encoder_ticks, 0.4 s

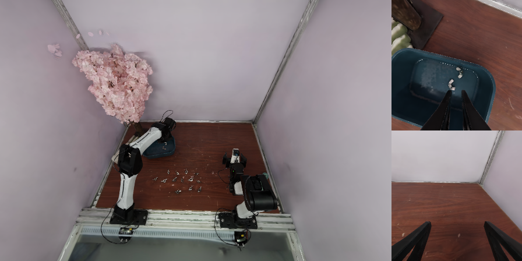R joints 3 89 11 68 10 -1, 363 -318 111, 97 -13 -22, -12 -99 7, 93. L joints -22 129 114 -59 -23 -46, 485 177 102, 36 25 -90, 45 -89 -6, 19. Camera -101 -86 930, 63 3 -77, 3 -100 -1
2079,3066,2169,2818,2165,2033,93,1799,3510,3342,1378,1790,1529,19

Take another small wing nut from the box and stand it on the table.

2079,3066,2169,2818,2165,2033,93,1782,3623,3493,1179,1738,1410,18
